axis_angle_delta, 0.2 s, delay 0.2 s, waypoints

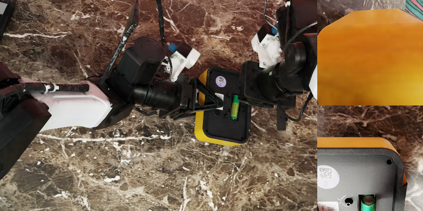R 394 -111 75, 0 34 -94, 13 -93 -34, 0. L 369 -56 46, 14 -91 -38, 6 -37 93, 40. Camera 124 -13 754, 30 8 -95, 25 -97 0

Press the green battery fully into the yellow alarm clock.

right position: 0.2 0.2 -0.4; rotation: 0.59 0.18 0.79 1.3
left position: -0.2 0.0 -0.4; rotation: 0.46 0.75 0.46 2.1; gripper: 2.4
